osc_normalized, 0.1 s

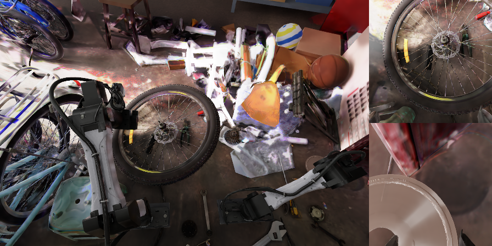R 173 -714 77, 30 -63 -71, -91 -41 -2, 52. L 292 249 508, 57 -8 -82, -14 -99 0, 89. Camera -113 42 1089, 54 -2 -84, -5 -100 -1

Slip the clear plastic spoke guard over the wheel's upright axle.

[0.021, 0.072, 0.064, -0.001, 0.005, 0.025, -0.03, 0.000, 0.000, 0.000, 0.000, 0.000, 0.000, -0.96]
